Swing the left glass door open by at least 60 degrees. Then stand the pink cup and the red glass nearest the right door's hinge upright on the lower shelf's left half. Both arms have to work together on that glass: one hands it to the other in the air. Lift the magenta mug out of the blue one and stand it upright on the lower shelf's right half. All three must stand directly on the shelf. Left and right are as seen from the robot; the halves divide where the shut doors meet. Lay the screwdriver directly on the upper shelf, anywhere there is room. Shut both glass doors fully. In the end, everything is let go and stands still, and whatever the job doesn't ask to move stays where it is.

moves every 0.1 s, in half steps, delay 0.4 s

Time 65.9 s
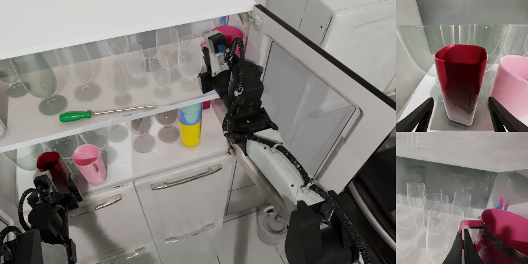C551 R502613406456490589589483542004 L392693359466513593594500534079

R500498498 L505442483515500507500
R500498498 L507442483515502507500
R500496498 L507446485515502507500
L504446490515502507500
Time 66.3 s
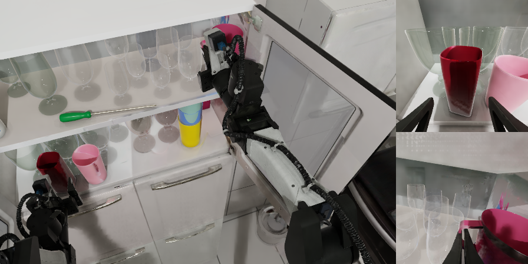C551 R502612406456490589589483542004 L393692356466514593594500534079

L503446494515502507500
L502444498517502507500
L502446498515502507500
L502448498515502507500
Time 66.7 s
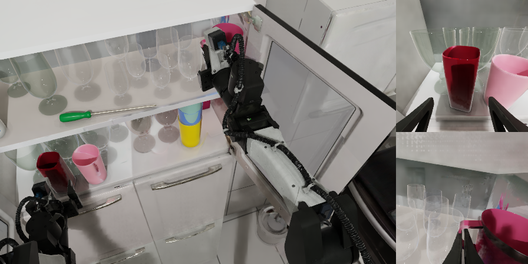C551 R502611406456491589589483542004 L394691353466514593594500534079

L502448498515502507500
L502454498513500506500
R501496496 L500470498510500504500
R501496496 L500488498
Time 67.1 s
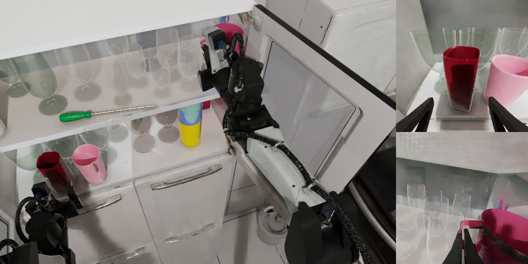C551 R502611406456491589589483543004 L394691353466514593594500534079

R501496496
R501496496
R500496498
R501496496
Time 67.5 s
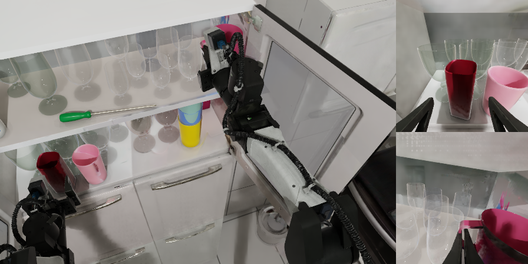C551 R502612406456493589589483543004 L394684353466507594594500534079

R499482496 L503498482490502500500
R499468496 L505494462482502501500
R497456493 L507494448474504499494
R495452491 L506504444468504498494
R492460488 L508530444460504495488
R490468488 L512548443457504492488
